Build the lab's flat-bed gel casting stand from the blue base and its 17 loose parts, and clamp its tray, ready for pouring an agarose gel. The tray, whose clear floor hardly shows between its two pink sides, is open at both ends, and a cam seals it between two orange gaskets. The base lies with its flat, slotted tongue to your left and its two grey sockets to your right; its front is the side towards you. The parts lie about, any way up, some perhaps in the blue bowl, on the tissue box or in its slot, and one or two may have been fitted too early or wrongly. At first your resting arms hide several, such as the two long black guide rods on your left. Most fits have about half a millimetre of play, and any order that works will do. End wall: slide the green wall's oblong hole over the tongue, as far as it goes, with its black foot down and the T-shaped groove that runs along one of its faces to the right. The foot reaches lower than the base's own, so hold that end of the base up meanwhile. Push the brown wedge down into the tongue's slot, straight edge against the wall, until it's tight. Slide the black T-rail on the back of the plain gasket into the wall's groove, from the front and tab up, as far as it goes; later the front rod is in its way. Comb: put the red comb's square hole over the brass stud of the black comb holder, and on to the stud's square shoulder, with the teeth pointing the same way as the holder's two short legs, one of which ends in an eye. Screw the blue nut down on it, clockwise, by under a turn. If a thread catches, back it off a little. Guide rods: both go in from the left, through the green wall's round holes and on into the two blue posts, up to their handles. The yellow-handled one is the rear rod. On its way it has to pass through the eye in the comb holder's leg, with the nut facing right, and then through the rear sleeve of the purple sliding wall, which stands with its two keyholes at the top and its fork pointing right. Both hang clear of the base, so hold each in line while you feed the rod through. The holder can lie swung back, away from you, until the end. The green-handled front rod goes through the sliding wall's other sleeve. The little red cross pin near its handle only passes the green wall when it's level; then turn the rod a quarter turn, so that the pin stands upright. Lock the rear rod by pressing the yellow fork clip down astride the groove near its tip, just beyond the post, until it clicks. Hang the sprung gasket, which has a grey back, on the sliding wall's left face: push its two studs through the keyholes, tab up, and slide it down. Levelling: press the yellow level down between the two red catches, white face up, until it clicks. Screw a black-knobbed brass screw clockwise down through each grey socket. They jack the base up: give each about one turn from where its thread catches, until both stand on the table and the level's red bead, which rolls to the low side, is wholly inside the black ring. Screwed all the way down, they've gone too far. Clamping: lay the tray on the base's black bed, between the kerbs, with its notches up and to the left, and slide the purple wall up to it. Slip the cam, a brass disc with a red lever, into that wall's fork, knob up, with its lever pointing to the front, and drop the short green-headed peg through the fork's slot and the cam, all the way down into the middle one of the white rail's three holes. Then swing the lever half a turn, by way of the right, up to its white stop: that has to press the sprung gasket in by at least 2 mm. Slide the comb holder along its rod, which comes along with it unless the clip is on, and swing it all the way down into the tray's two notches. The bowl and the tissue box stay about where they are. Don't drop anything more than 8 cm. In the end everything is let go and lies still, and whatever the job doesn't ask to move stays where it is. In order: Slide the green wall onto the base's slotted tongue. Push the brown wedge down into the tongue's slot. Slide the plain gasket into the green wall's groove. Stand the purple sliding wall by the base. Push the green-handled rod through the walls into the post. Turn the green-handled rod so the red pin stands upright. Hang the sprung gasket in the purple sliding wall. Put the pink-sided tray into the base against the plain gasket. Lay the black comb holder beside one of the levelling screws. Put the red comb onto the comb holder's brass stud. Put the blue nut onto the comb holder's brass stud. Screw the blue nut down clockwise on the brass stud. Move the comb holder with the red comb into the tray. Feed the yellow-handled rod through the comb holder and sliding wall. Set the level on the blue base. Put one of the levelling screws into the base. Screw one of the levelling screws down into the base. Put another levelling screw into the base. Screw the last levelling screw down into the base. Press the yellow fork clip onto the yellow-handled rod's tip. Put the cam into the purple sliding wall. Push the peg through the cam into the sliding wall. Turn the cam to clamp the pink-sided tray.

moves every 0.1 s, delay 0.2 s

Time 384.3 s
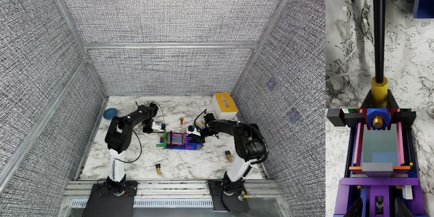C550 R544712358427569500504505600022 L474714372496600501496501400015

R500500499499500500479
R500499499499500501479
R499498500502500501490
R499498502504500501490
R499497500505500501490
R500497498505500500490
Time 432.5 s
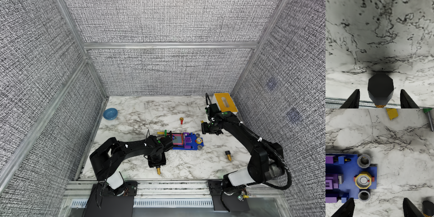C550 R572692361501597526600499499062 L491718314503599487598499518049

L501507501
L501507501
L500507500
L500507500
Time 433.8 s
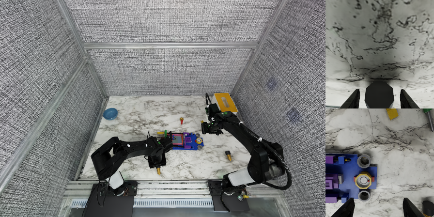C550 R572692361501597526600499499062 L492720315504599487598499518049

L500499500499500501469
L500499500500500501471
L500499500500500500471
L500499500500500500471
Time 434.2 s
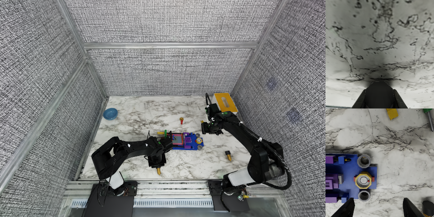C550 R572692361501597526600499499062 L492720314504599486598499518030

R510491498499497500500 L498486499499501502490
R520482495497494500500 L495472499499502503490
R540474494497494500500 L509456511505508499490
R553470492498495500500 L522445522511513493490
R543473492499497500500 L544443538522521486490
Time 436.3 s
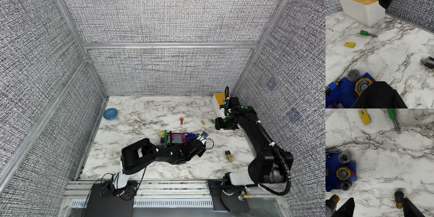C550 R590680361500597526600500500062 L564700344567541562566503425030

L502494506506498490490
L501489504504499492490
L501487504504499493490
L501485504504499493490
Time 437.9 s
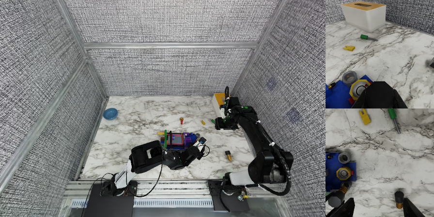C550 R590680361500597526600500500062 L564704345569530565568503427030

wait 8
L499502502
L498506505
L498505504
L499505502
L500505501
L500505501
L500505501
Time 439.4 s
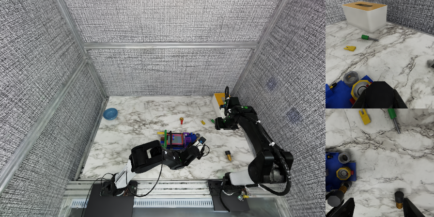C550 R590680361500597526600500500062 L564704346569530566568503427030

L500505500
L500505500
L500506500
L499507500
L499506500
L499503499
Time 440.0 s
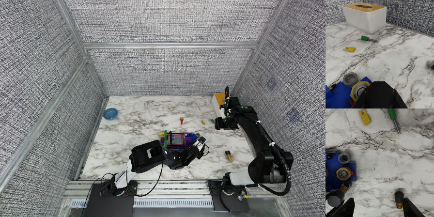C550 R590680361500597526600500500062 L564704346570530565568503427030

L499502499
L499502499
L499502499
L499502499
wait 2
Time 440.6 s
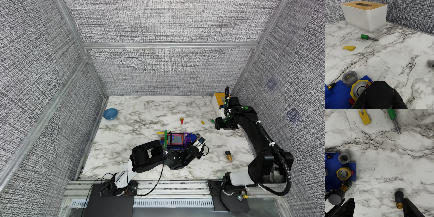C550 R590680361500597526600500500062 L564705346570530565568503426030

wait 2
L500501499501500500490
L500502498502500501490
L500502499
hold
L499500501
L498501500
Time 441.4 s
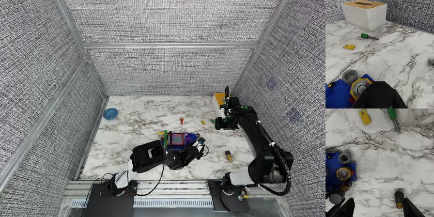C550 R590680361500597526600500500062 L564706346570530565567503426030

L498501501
L498503501
L499502501
L499502501
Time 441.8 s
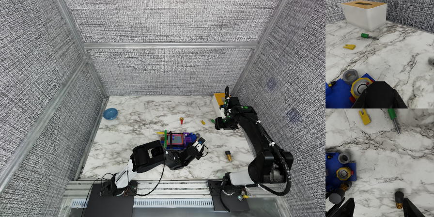C550 R590680361500597526600500500062 L564706346570530565567504426030

L499502501
L499503501
L499503501
L499503501
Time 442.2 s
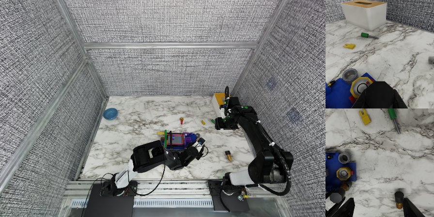C550 R590680361500597526600500500062 L564707346570530565567504426030

L499503501
L499504501
L498504501
L498505501
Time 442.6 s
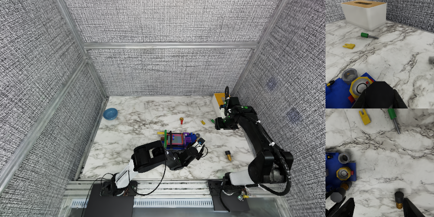C550 R590680361500597526600500500062 L564707346570529565567503426030

L498505501
L498505501
L498505501
L498505500
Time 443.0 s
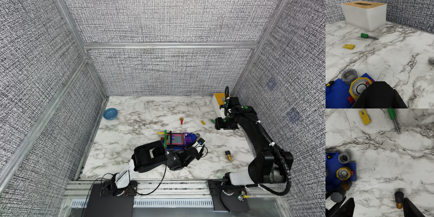C550 R590680361500597526600500500062 L564707346570528565567503426030

L498505500
L498505501
L498505501
L498505501
L498505500
L498504500
L498504500
L500502499
L502500497500501502490
L502500498
L501500499
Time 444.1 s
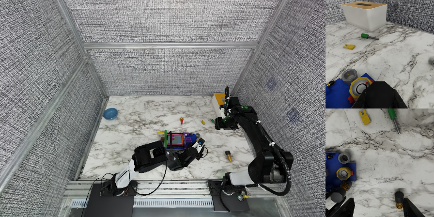C550 R590680361500597526600500500062 L564707346570528566568504427030

L501498499
L501498499
L501498499
L500498499
L500498499
L500499499
L500499498
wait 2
L500500499
L500501499
L500502499
L501502500
L501502500
L501502500
L501502500
L501502500
L501502499
L501502499
L501502499
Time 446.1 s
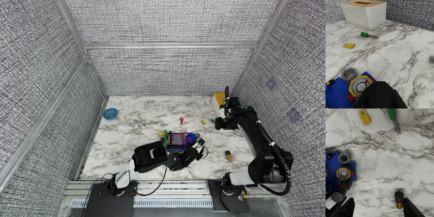C550 R590680361500597526600500500062 L564708345570529566567505426030

hold
hold
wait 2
L501498500
L501498500
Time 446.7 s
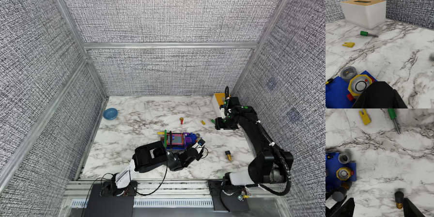C550 R590680361500597526600500500062 L564709345569530566567506426030

L501497500
L501499500
L501500500
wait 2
L501500500500500499525
L501500500500500499525
L501499500500500499522
L501497500
L501496500
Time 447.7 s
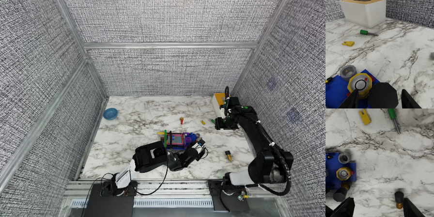C550 R590680361500597526600500500062 L564710345569530565567506426053

L501496500
L501497500
L491492492
L480488484500498498500
L470486477498498502500
L469475476497497503500
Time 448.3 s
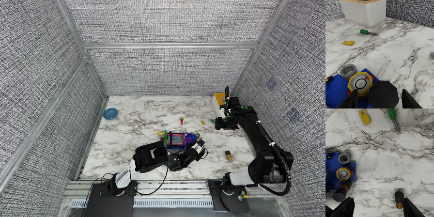C550 R590680361500597526600500500062 L561713344569532565567507426053

L470464495492494509500
L468461514488491516500
R494497497498490498500 L458460533483487521500
R488495495496479496500 L448462546478484523500
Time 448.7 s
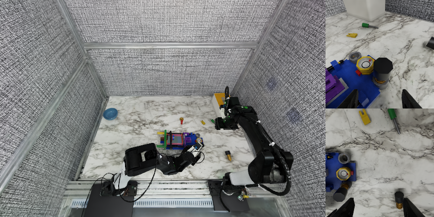C550 R590680361500597526600500500062 L553703338566539564568506427053

R479499492495464493500 L432474546474481523500
R471505491494452492500 L420485539471481523500
R465516487492443490500 L410498526469481521500
R463523485491437490500 L407501518469480519500
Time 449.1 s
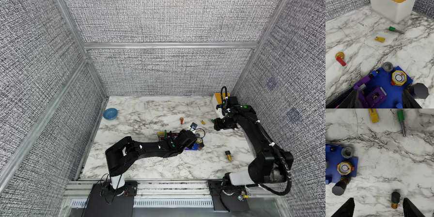C550 R585679360499597524597495526062 L539686358546558567580504441053

R463529481490436490500 L405503508469479515500
R465533478490436491500 L407503501470477512500
R467535477491438493488 L408507491471476509500
R468535477492440495488 L411510485472476506500
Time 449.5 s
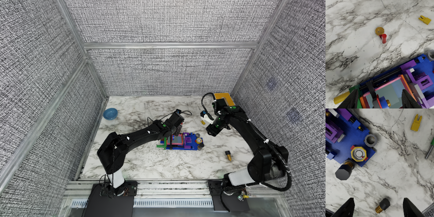C550 R573686355496599515563491577062 L512687368521581555592502461053

R473535479493450496493 L417515477473476504500
R477534481494458497500 L422519472475476503500
R486528485494474499500 L435520465479481503500
R492522487494486499500 L446517462482485503500
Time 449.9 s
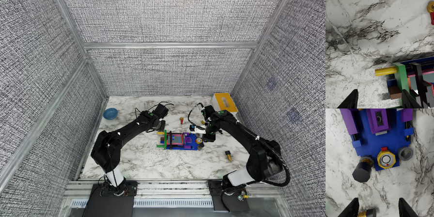C550 R565696349496600506515494599051 L486692369505593537599500486053

R496514491495494500500 L467500471490491502500
R497509492496496500500 L482485482496495501500
R497506493496497500500 L491483488
R498506492496498500500 L492486490
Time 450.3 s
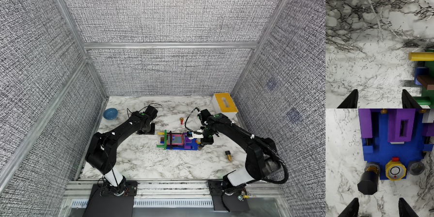C550 R563700348496600505505495600051 L475696362500597526600501498053

R498506492496498500500 L493488492
R498506491495498500500 L494489493
R499505492496498500500 L494489493
R499504494496499500500 L494489493
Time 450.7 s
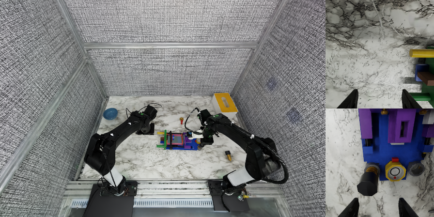C550 R563700348496600504505496600051 L474696361499597525600501499053

R500502495 L495490495
R501501497 L496493497
R501500498 L497498498
L498501499
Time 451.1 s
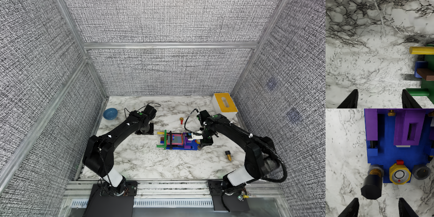C550 R562701346496600501504499600051 L473693360500597525600501499053

hold
hold
hold
hold
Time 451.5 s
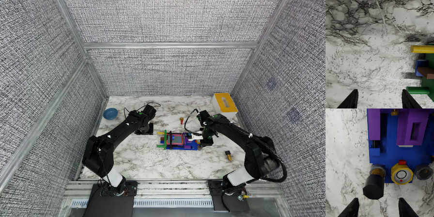C550 R563701346496600501503500600051 L473693359499597524600501500053

R499504502506500501500
R498508504512499503500
R498512503514499503500
R497509506516499504500
R496509510512500503500
R497511511508501501500
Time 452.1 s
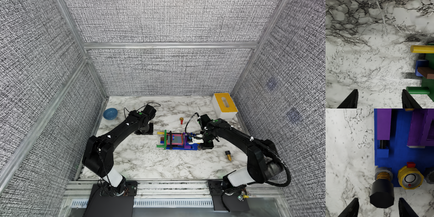C550 R563706342494600505502495600051 L473693359499597524600501500053

R498508511505501500500
R499507508504501499500
R500505505503501499500
R501503505503501499500
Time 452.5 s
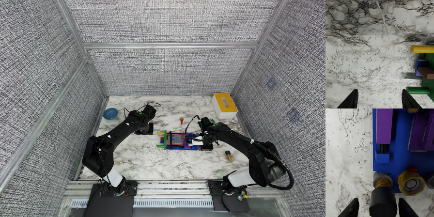C550 R563709343493599508502492600051 L473693359499597524600501500053

R501501505503501499500
R501501505503501499500
R501501505
R501501505
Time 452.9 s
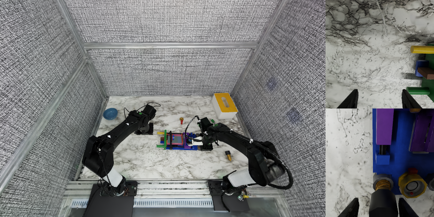C550 R562710343493599509501491600051 L473693360499597525600501500053

R501500504
R500500503
hold
hold
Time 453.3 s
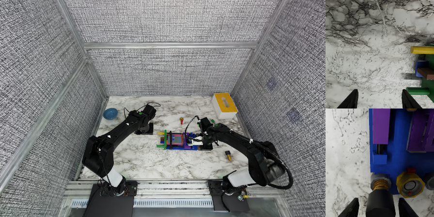C550 R563710344494599511502489599051 L473693360499597525600501500053

R500500500500500500460
R500500500500500500460
R500500500499500500469
R500500499499500500471
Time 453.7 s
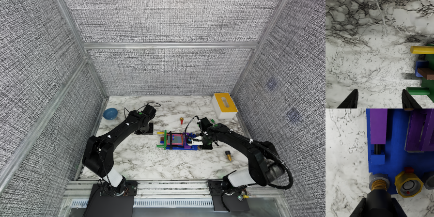C550 R563710344494599511502489599030 L473693360499597525600501500053

R500500499499500500471
R500500500499500500471
hold
hold
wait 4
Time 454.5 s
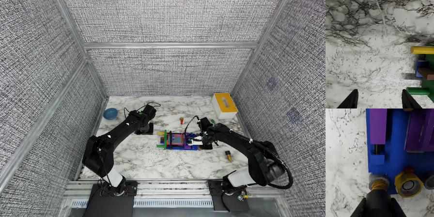C550 R563710344494599511502489599030 L473693360499597525600501500053

R501500499494509500490
R502501498487518499490
R500501499487528499490
R500502499489535500490
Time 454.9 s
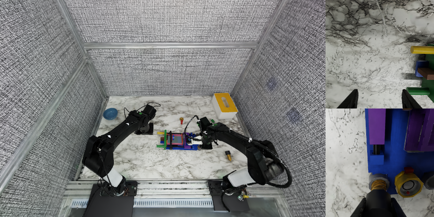C550 R562710345496600507507494600030 L473693360499597525600501500053

R500502499494547501490
R500503500497558502490
R500503500498565502490
R500503501498569502490
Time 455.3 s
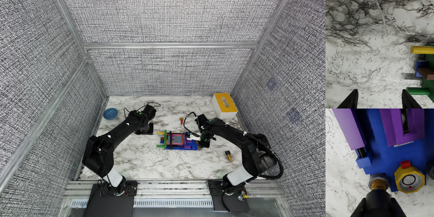C550 R562710345498600500544501590030 L473693360499597525600501500053

R500503500498569502490
R500503500498569502490
R500503501498569503490
R500503501498569503490
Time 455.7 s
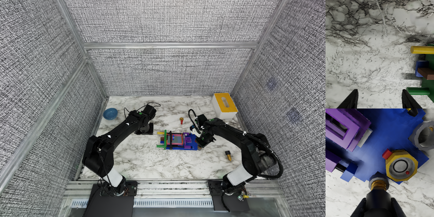C550 R562710345498600500589502545030 L473693360499597525600501500053

R500503501498569503490
R500503500498569502490
R500503500498568502490
R500503500498568502490
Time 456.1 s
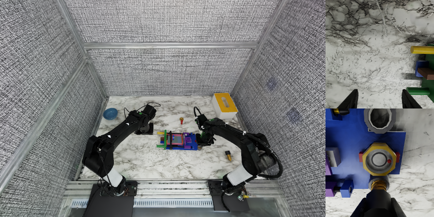C550 R562710345497600500598503481030 L473693360499597525600501500053

R500503500498568502490
R501503499498568502490
R501503500498567501490
R501502499497566501490
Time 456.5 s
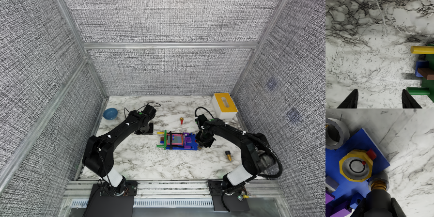C550 R562711345497600499567501426030 L473693360499597525600501500053

R500502500497560501490
R500502500498553501490
R500502501499535501490
R500501501499520501490
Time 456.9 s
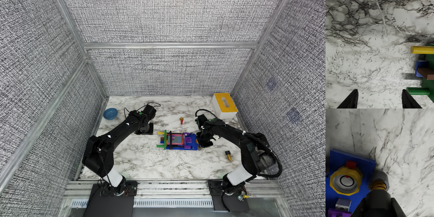C550 R562711345497600499515499401030 L473693360499597525600501500053

R500501501500509501490
R500501501500505501490
R500501501500503500514
R500501501500502500513
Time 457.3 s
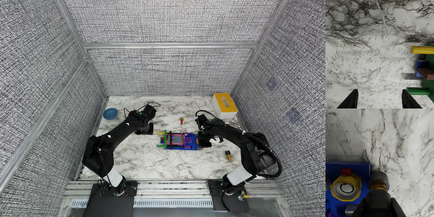C550 R562711345497600499500499400030 L473693360499597525600501500053

R500501501500501500512
hold
R501498501
R502498501
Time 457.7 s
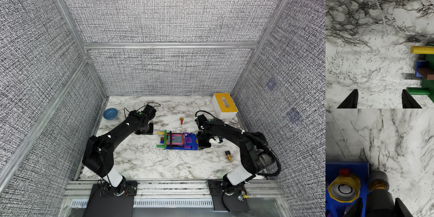C550 R562712345496600498499498400041 L473693360499597525600501500053

R502498501
R502498501
R502498501
R501498501
R501498501
R501498501
R501498501
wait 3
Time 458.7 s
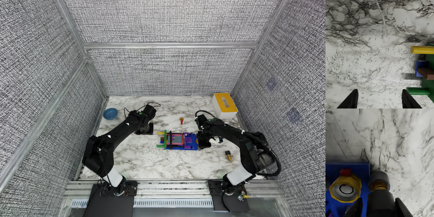C550 R562712346496600498499498400041 L473693360499597525600501500053

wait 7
R500500500500501501505
R500500500500501501505
hold
hold
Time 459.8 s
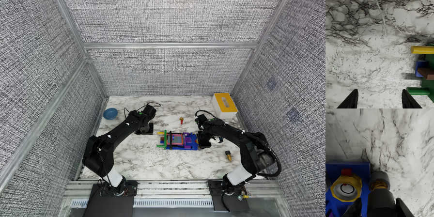C550 R562711346496600499498499400046 L473693360499597525600501500053

hold
R499501499
R499503499502485499500
R499504499503470499500
R499504499503450499500
R500505498503437498500
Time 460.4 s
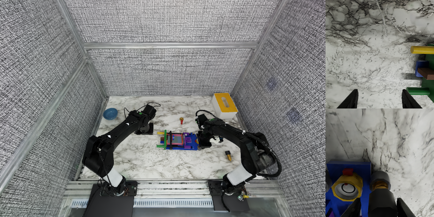C550 R562711346496600500507500400046 L473693360499597525600501500053

R500505498503426498500
R499504498504419498500
R499504498504416498500
R498504498504416498500
